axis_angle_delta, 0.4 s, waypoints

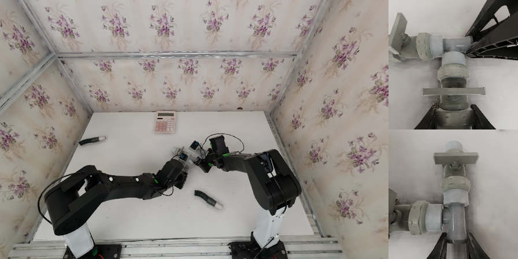R 379 -88 25, 36 60 -71, 84 -54 -2, 25. L 317 -15 26, 60 -36 -71, -53 -85 -1, 40. Camera -57 -60 791, 64 -2 -77, -2 -100 1

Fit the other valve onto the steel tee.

right position: 0.0 0.2 0.1; rotation: 0.77 -0.62 -0.15 0.3; gripper: 0.0
left position: -0.1 0.3 0.2; rotation: 0.08 -0.95 -0.30 1.4; gripper: 0.0
